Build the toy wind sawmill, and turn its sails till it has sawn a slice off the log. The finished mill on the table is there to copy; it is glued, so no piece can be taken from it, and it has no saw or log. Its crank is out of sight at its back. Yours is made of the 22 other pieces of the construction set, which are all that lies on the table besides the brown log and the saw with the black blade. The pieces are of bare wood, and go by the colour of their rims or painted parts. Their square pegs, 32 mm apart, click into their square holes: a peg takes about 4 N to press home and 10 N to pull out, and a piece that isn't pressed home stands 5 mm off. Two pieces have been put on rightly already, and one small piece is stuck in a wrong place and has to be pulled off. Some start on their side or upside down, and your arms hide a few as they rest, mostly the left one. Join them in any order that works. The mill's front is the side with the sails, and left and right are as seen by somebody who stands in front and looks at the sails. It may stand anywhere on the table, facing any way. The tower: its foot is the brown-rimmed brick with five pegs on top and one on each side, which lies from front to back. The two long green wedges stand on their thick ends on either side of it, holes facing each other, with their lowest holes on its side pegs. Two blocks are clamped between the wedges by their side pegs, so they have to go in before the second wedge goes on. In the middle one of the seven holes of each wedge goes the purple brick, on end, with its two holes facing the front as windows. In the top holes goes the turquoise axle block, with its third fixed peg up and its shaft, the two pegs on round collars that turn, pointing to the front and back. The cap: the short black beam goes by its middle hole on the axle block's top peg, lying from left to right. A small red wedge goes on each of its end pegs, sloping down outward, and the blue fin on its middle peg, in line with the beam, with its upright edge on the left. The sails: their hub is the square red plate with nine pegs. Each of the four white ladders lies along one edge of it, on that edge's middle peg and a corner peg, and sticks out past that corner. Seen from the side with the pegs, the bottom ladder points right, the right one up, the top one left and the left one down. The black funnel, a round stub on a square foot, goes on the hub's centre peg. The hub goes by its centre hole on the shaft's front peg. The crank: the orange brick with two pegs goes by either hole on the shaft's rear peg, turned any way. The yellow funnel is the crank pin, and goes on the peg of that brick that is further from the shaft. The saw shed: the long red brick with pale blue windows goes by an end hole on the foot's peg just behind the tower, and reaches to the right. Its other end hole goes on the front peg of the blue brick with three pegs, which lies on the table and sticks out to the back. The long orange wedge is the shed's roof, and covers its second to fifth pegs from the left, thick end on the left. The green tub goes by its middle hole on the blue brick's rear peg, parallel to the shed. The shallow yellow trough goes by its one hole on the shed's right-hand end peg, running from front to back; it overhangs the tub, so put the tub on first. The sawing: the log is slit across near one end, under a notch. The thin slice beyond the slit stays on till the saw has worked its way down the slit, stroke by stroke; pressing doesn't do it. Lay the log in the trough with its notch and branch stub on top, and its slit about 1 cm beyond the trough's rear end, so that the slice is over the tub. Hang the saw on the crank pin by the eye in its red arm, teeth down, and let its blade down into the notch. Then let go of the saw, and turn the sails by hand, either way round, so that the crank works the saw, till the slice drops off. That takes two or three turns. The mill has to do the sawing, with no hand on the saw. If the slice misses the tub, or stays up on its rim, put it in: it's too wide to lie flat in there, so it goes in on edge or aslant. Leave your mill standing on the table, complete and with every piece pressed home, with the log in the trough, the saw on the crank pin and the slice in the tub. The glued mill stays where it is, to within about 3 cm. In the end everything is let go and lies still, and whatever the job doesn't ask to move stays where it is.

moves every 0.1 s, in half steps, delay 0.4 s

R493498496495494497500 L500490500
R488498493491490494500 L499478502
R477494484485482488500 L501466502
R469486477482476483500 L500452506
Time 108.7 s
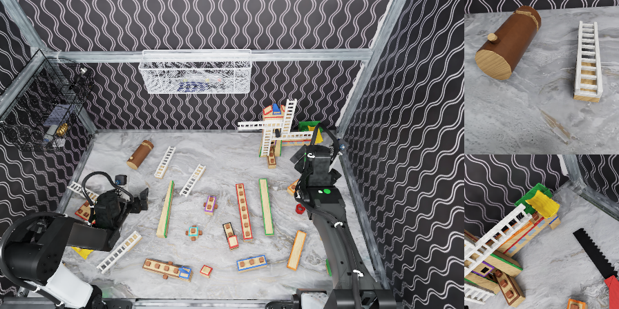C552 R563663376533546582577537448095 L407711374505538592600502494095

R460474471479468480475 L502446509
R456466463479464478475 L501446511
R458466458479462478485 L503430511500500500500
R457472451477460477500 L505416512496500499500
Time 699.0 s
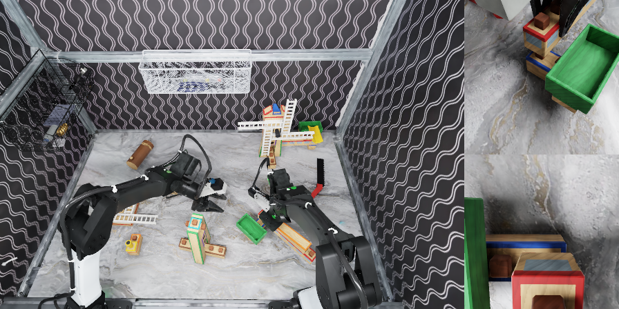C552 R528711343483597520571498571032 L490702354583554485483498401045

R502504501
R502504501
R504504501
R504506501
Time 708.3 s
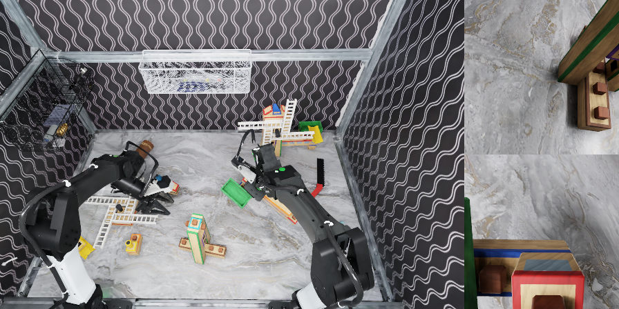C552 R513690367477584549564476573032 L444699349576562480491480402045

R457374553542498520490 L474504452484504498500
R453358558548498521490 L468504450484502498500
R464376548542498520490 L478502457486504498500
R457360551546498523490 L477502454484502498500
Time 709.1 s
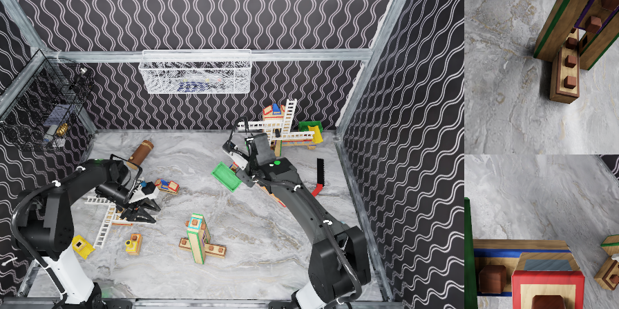C552 R506679375472575560564468570032 L434700343577560477491474404045

R461352539545498525490 L491500464486502498500
R457338538549498526490 L496498470488502499500
R467358531543498524490 L499498473488502499500
R463346531545498525490 L498498475490502499500
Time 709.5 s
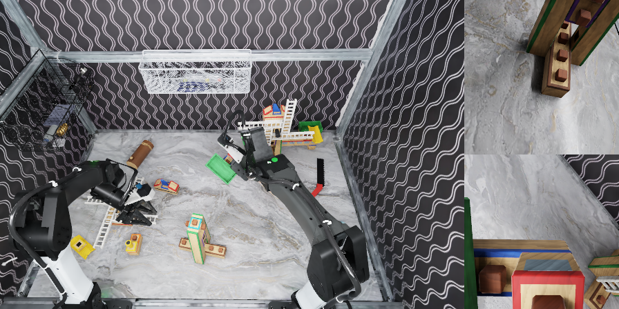C552 R501671379468567567564463568032 L431700340577558476492472405045

R470360527541498523490 L498498475490502499500
R464342528547498527490 L500498477490502499500
R472354521543500526490 L498498485494502500500
R463336521548498529490 L498500491
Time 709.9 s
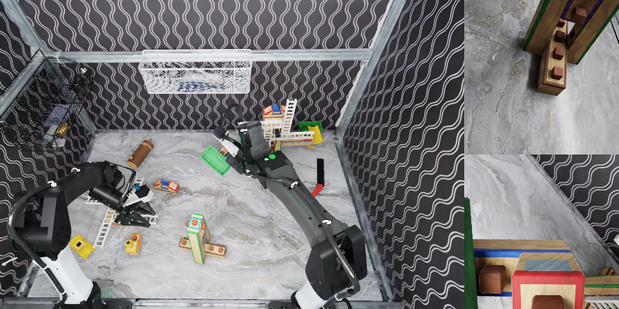C552 R498664382465562571564460566032 L431700339578558475492471405045

R470348519545498526490
R466330520548498529490
R473344517545500526490
R477356515541500525490
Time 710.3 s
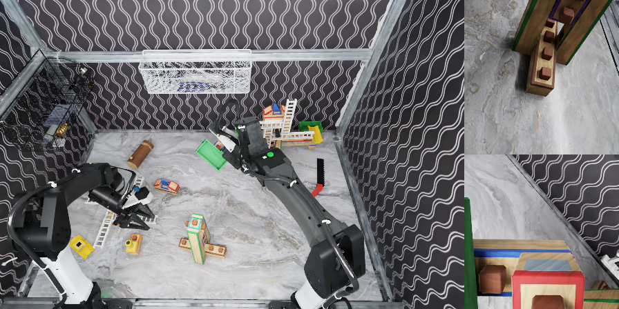C552 R495659383463557574564458564032 L431700337578557472490467406045

R485370510537500524490
R479352509542500528490
R481352509542500528490
R481354509541500525490
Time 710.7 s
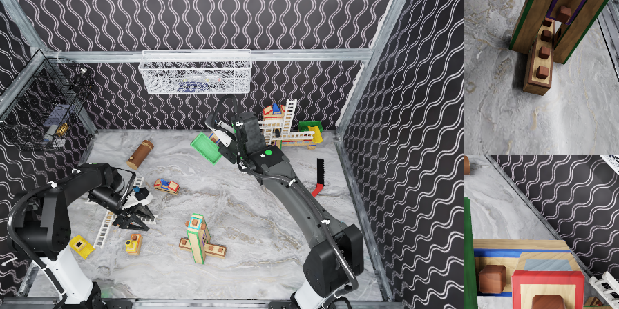C552 R491651385460550577565456562032 L430700336577557472490466406045

R475334508546498529490
R480344507542498528490
R482352506540498527490
R479336503544498530490
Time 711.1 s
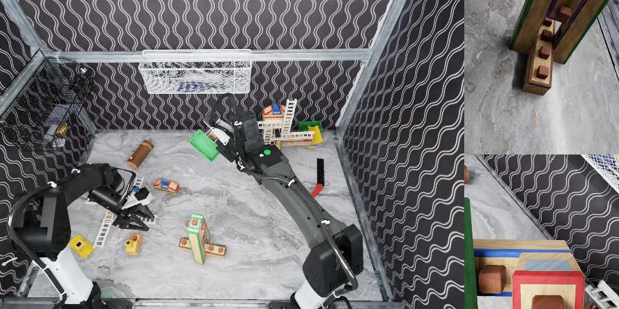C552 R490649386459547578566455561032 L430700336577557472490466406045

R481346501542498530490
R484352500540498527490
R488360499538500527490
R483338495544500530490
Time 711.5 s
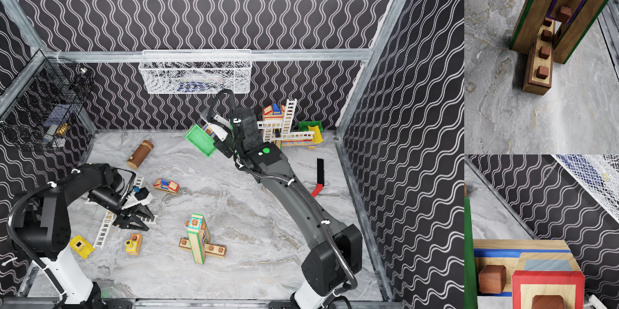C552 R488644387458542580566454559032 L430700336577557472490466406045

R483338495544500530490
R485342496542498530490
R493356496538500529490
R489338495543500532490
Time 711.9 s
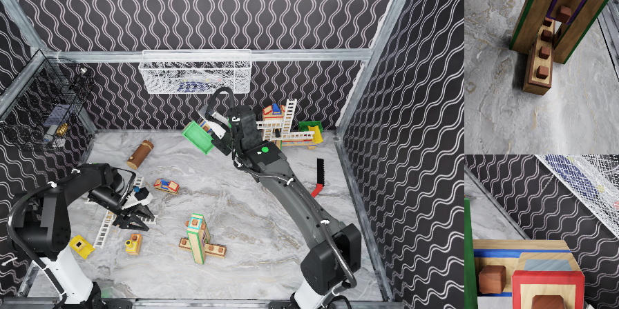C552 R486641387456539581567454558032 L430700336577557472490466406045

R489344495542500530490
R489346493542498530490
R494356490538498529490
R489336489543498532490
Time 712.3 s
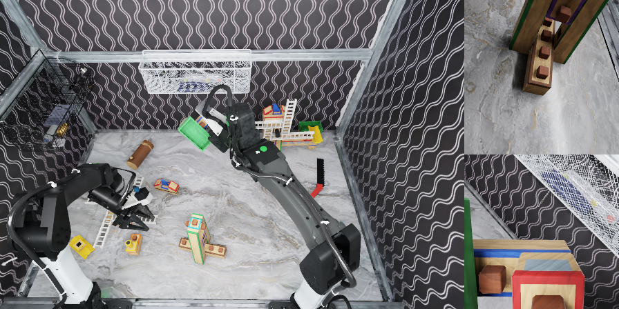C552 R484637387455535582568453557032 L430700336577557472490466406045

R489338487541498532490
R491340487541498532490
R497352487538500529490
R501362488536500528490
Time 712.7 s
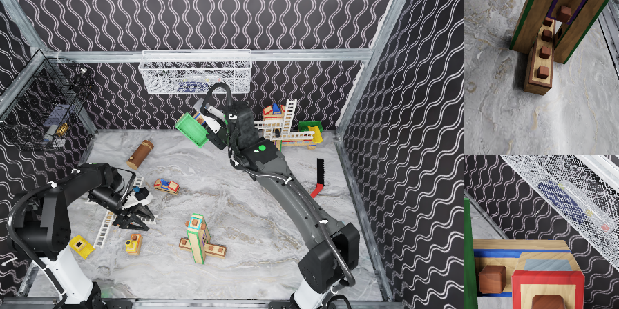C552 R483634388454531583569453555032 L430700336577557472490467406045

R492336483543500534490
R492338483541498534490
R494348484539498531490
R490352483539498531490
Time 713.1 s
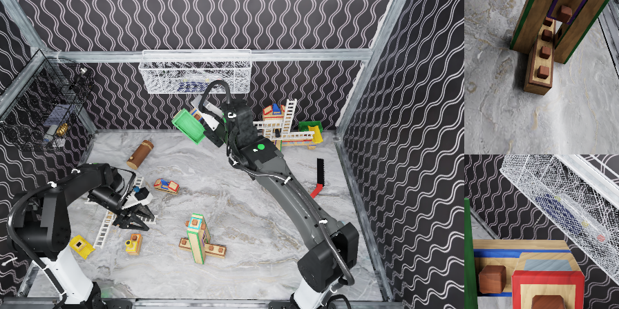C552 R481631388453528584570453554032 L430700336577557472490467406045

R484348481539498533490
R486356482537498531490
R493366481535498530490
R494360478534500534490
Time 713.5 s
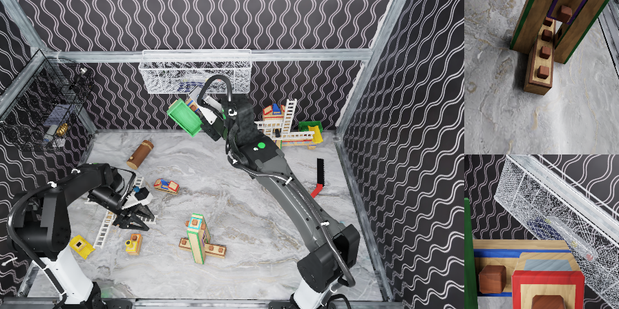C552 R479621388452519586572454551032 L430700336577557472490467406045

R488346476537500541490
R488352476535498538490
R487342472539498541490
R479344478534498552490
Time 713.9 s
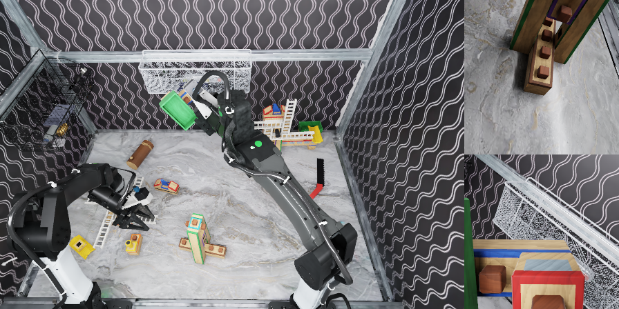C552 R476615387450511586574455550032 L430700336577557472490467406045

R463338482529498562490
R474360481527498555490
R475404493514500549490
R481442507504502547490
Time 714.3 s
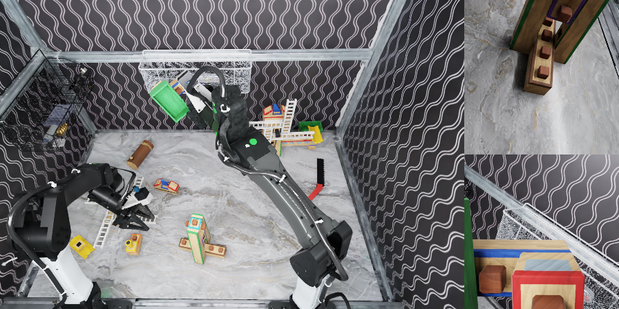C552 R471606387449501586578459547032 L430700336577557472490467406045

R483452516500504546490
R480472520495504540490
R483482518495504536490
R487484517493504535490
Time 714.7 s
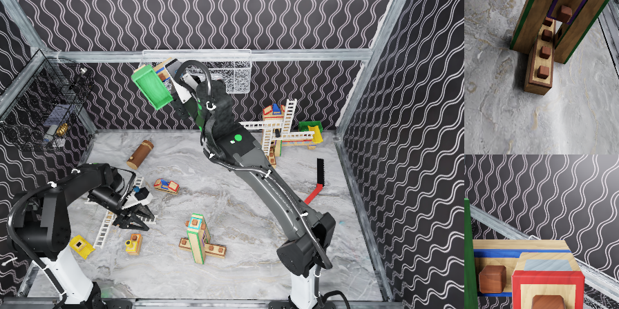C552 R462599388449492585583471547032 L430700336577557472490467406045

R498464506498504531490
R500470506499504529490
R498476506497506526490
R495490511495506526490
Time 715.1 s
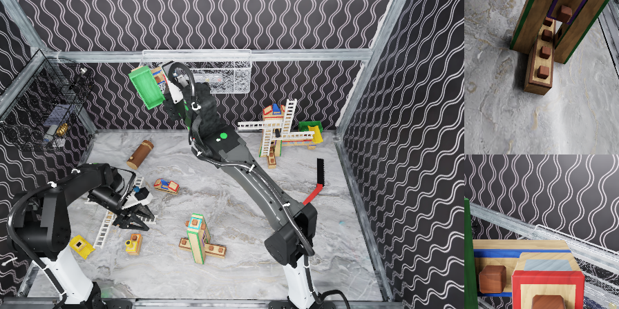C552 R456608395452497588587484547032 L430700336577557472490467406045

R496480507498504522490
R495492511497504520490
R497494512495506519490
R496498515494508521490
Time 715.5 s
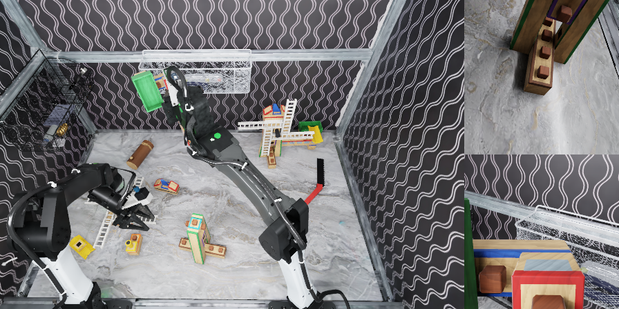C552 R454616399455504589589493545032 L430700336577557472490467406045

R499478510498506522490
R499484510498506522490
R499490510496508522490
R498498514494510521490
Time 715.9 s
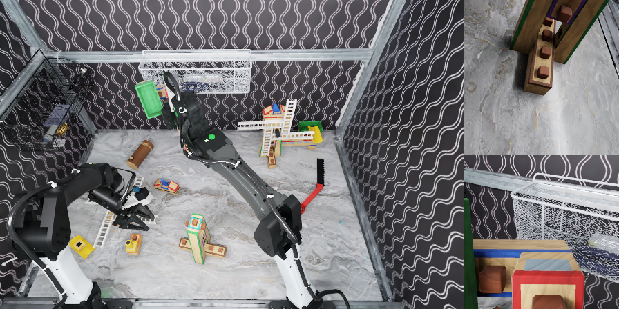C552 R452627403457514589590497543032 L430700336577557472490467406045

R499488512497508520490
R499498512495508517490
R499502510493510519490
R499508512491512518490
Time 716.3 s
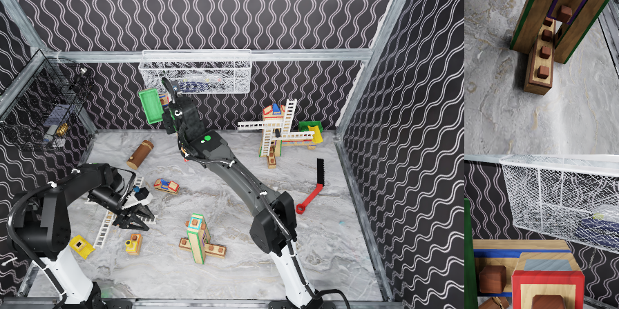C552 R451637405460522589591503540032 L430700336577557472490467406045

R499490510497510520490
R500498508495510517490
R500504506493512517490
R500516506490514516490
